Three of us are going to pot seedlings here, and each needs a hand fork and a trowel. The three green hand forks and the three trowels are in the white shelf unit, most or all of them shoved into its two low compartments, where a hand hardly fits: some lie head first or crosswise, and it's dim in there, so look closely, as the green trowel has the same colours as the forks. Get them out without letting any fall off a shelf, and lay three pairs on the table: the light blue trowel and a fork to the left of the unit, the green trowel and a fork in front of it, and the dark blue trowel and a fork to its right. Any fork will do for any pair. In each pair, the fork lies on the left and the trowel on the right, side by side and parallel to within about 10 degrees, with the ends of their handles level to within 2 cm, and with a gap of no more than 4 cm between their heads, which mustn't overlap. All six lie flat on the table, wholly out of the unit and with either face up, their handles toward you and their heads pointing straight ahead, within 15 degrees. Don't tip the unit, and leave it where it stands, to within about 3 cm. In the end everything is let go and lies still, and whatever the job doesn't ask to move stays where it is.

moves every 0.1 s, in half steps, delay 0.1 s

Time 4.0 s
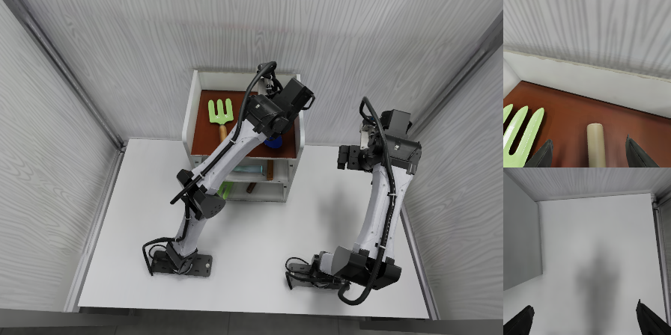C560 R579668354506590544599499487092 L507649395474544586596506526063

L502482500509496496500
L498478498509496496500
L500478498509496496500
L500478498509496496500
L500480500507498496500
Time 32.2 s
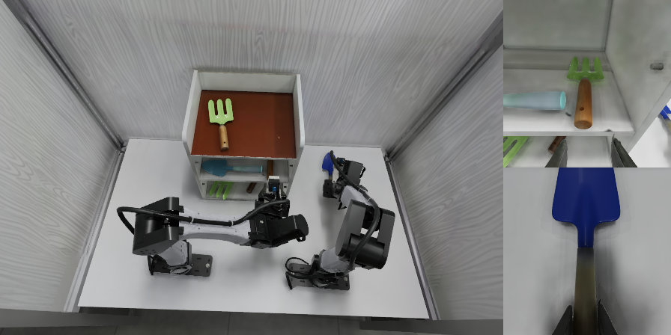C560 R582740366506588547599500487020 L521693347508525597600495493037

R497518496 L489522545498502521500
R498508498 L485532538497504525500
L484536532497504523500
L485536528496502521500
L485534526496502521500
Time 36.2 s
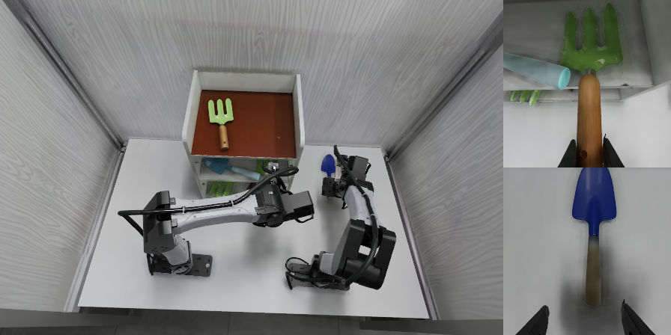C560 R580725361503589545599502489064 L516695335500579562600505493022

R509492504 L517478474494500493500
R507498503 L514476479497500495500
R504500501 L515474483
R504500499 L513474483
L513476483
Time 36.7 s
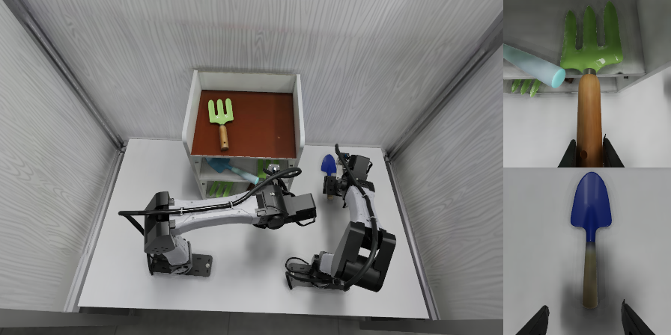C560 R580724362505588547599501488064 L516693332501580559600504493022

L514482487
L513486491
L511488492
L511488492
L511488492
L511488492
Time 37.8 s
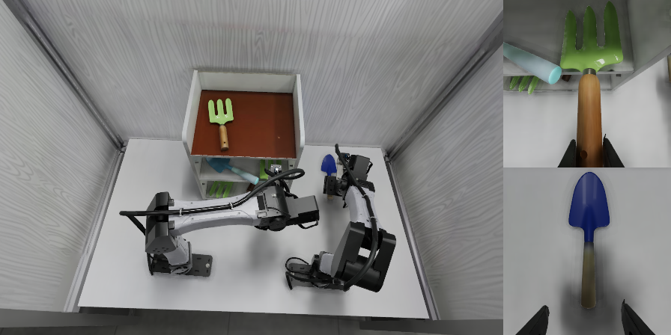C560 R581724362505588547599501488064 L518690330503580560600502492022

hold
L494492481501500496500
L488486462504498491500
L482480440505498483500
L472474432505494474500
L465478440503492475500
L461490441499490474500
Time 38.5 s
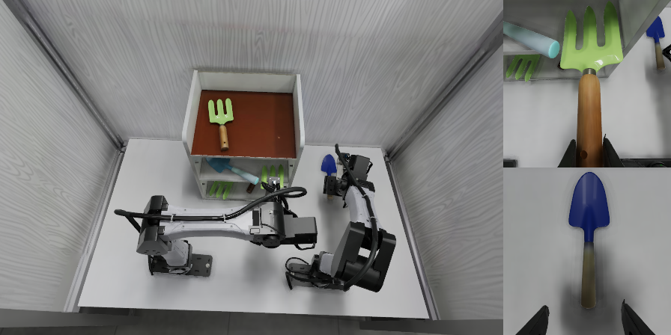C560 R581724362505588547599501488064 L516687316512580559599493489022

L460504437495488475500
L459510431491488475500
L466508452492488479500
L454526467485482485500
L439546472476478491500
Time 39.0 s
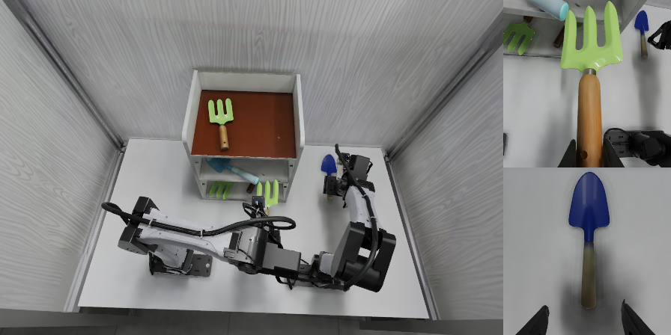C560 R581724362505588547599501488064 L512687304522580556597478494022

L437550472473478495500
L433556481469476500500
L427562493466472505500
L432558498471476506500
L429558502471474508500
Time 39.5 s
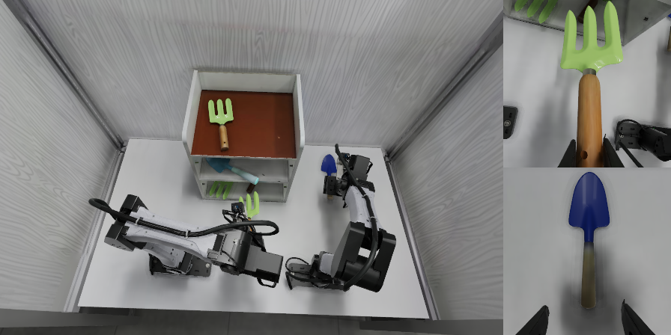C560 R581724362505588547599501488064 L500696300515588544597478511022

L424562507470472512500
L432556508472474512500
L431556504472474514500
L425560503472472514500
L429556502474474513500
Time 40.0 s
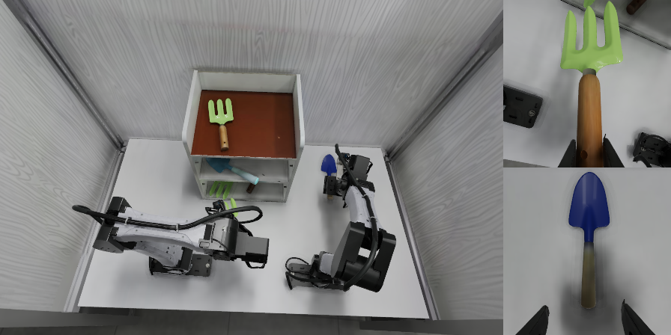C560 R581724362505588547599501488064 L487705303502595532594488531022

L427554505476474513500
L422556506477474515500
L422556506477476515500
L424548516479482515500
L421540524483488516500
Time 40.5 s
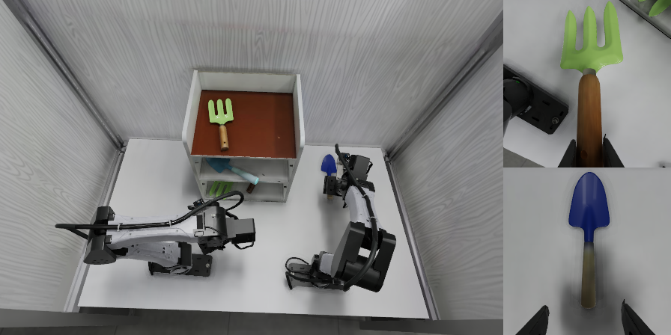C560 R581724362505588547599501488064 L474713307490598519585499552022

L424536528485494515500
L428528535491506514500
L430520545495514513500
L438514545498520513500
L435514550503528514500
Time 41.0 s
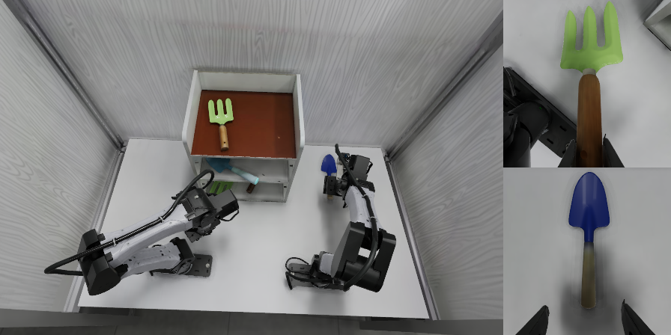C560 R581724362505588547599501488064 L461715316482597514580506560022

L432514555507534515500
L434514548507534515500
L432514547508540517500
L430514549508542519500
L435514540506540519500
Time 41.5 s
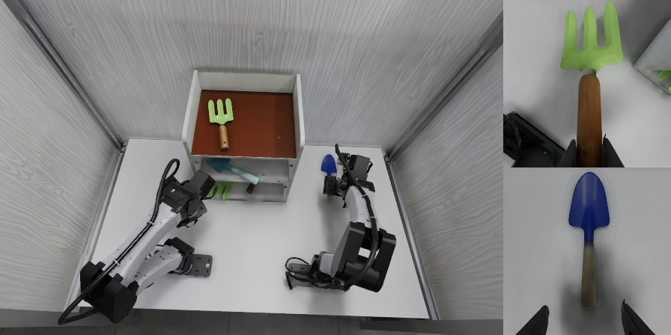C560 R581724362505588547599501488064 L449715329482595527585501552022

L437518540504544520500
L437520543506544517500
L444522544505546515500
L450526543503550514500
L454530546503550514500
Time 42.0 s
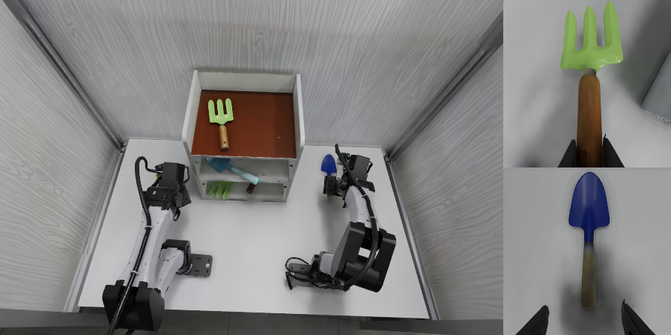C560 R581724362505588547599501488064 L435715342478589541592505538022

L457534550502550512500
L479532527497542507500
L481536526501542506500
L474538540507542505500
L463540550511542506500
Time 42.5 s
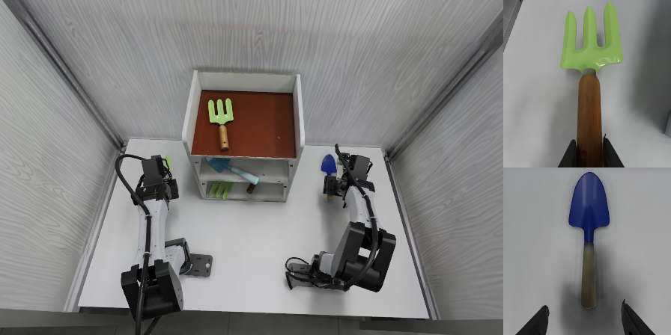C560 R581724362505588547599501488064 L424717353479584550597511521022

L468554543509544504500
L473568538509544502500
L477568535511544504500
L491580524508538500500
L502588512506532499500
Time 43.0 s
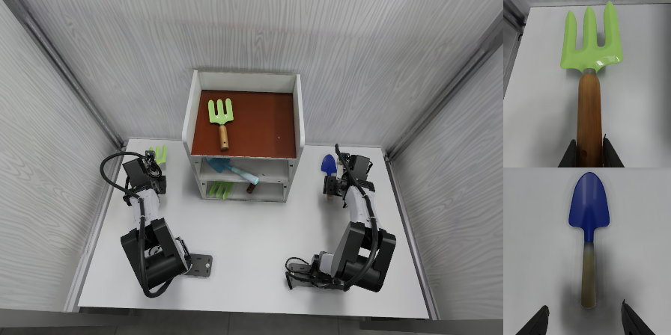C560 R581724362505588547599501488064 L413728365484578561599516505022

L514580497501524496500
L518568488499518496500
L518550488501512496500
L516542487501510496500
L513530485501508496500
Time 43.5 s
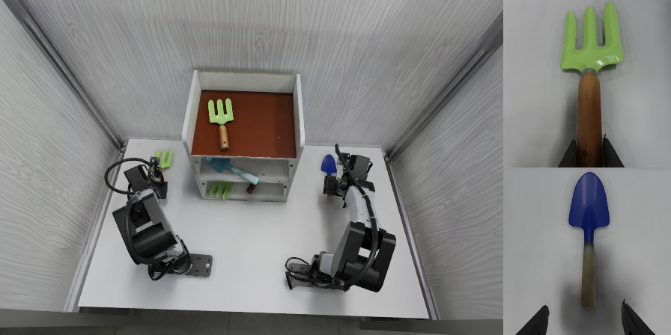C560 R581724362505588547599501488064 L413739366489578562599517497022

L513520485501506496500
L513516485499506494540
L513516485499506494540
L513514485501506496522
L513514485501506496500
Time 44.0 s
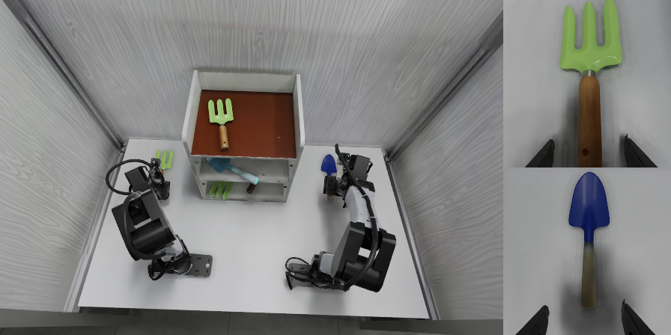C560 R581724362505588547599501488064 L413740366490578562599516496062

L512510489501504496500
L507504494
L505502495
L503502495
L503502495
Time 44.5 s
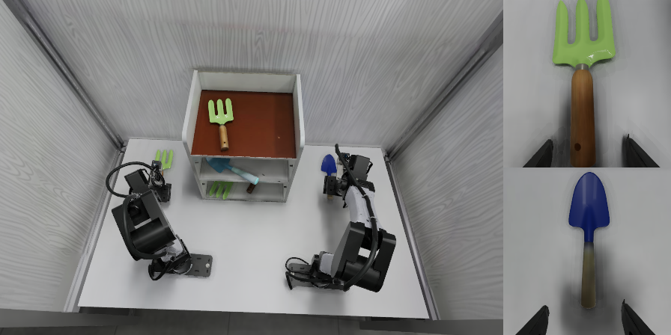C560 R581724362505588547599501488064 L415741365492577563599514495063

L501502496
L501490496
L499478496
L499456494
L493434497
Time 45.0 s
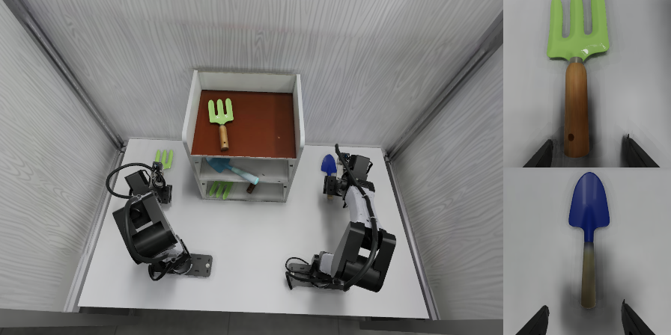C560 R581724362505588547599501488064 L417741361495580560599511494063

L496404493509498506500
L503384487514498509500
L520390486517496511500
L530404486518494510500
L532424487514490507500
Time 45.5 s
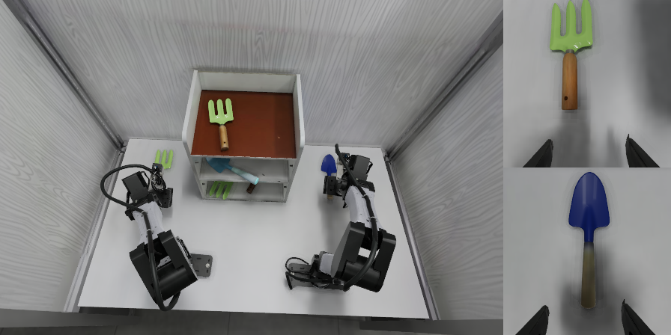C560 R581724362505588547599501488064 L422727353493579561599513494063

L541442481513486505505
L550456475513484502505
L547466470511480502500
L548482464510478498505
L547488460511476496505
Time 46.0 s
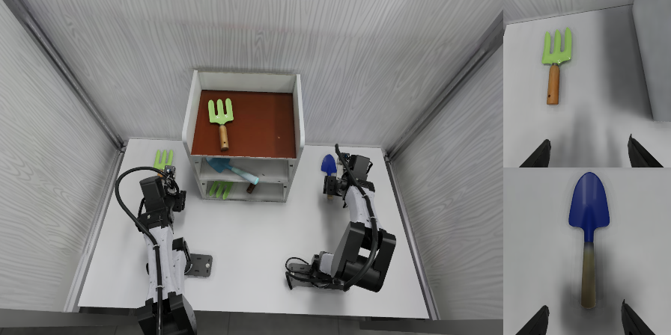C560 R581724362505588547599501488064 L437719348493573568598516493070

L521490471509474496500
L508490480511472496500
L510494480511474496500
L522496479515478495506
L519494484517476494506
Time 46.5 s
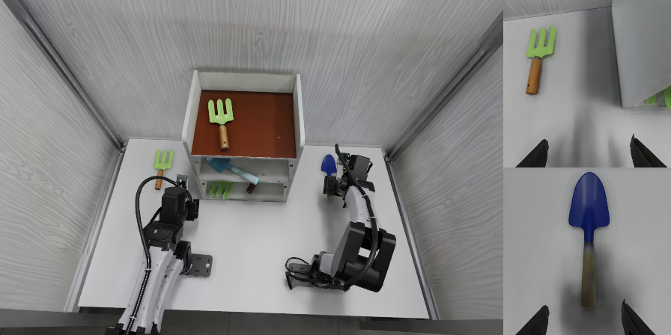C560 R581724362505588547599501488064 L447720342495570571599514494075

L521500494521474494507
L525502501525474493505
L533508510529472492507
L540510518532470489505
L524506518529470492500
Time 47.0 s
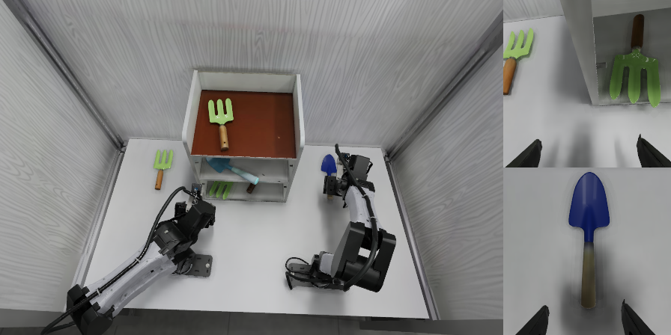C560 R581724362505588547599501488064 L460725340498564577599512493085

L522508516532472489500
L530508516536478488500
L520506510529482492500
L512504508527484494500
L518498509529486490500
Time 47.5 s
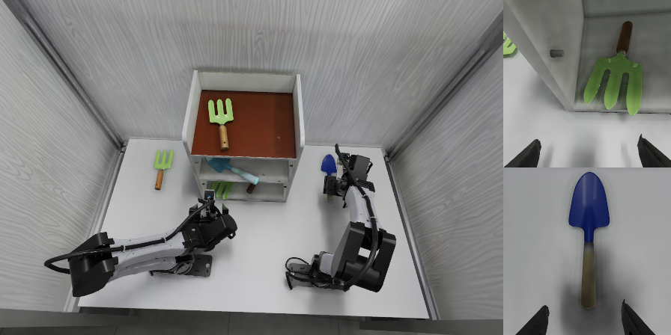C560 R581724362505588547599501488064 L468731342495553584600508501085

L518502507527488494500
L512500508525488495500
L510494508525490493500
L510492508522492496500
L509492506520494496500
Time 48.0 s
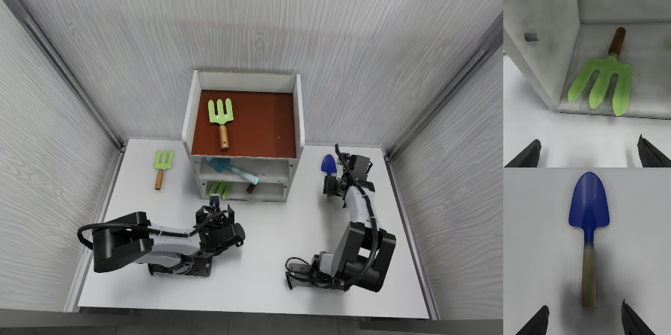C560 R581724362505588547599501488064 L472735343494546589600506503085

L507488507518494496500
L507488507518494496500
L509490506518494496500
L509492504518494496500
L505490505516494497500
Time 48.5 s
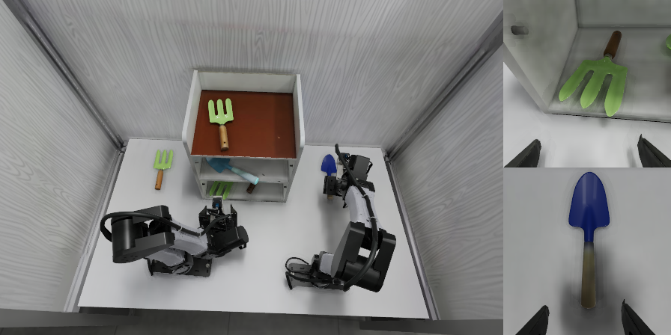C560 R581724362505588547599501488064 L474737343494541591600505504085

L503484505515494495500
L501482504514496497500
L500484502512496498500
L502484502510496498500
L503484504510496498500
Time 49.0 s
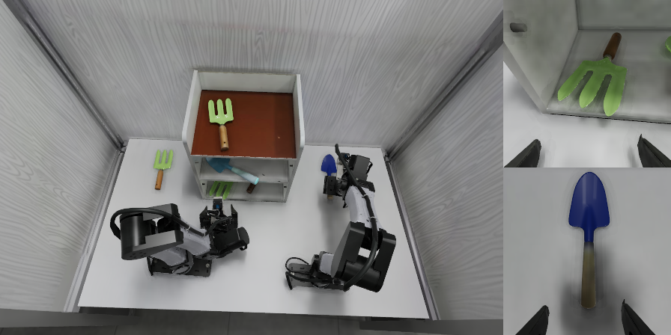C560 R581724362505588547599501488064 L474737343494539592600505505086

L503484504510496498500
L505488503505498497500
L507490503
L509494502
L509494502
